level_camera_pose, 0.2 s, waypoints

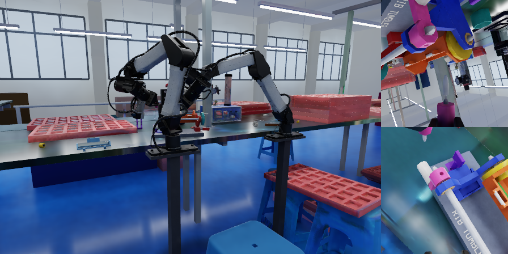R -58 126 1169, -58 68 45, 37 -26 89, 22. L -173 101 1185, 43 47 77, -78 -23 58, 12. Camera 288, 0 18 98, 100 0 0
R486532542442568545537474589022 L457525546543547577422477558012

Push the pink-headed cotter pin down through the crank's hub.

R486532542442568545537474589023 L461525549548539578419486557000
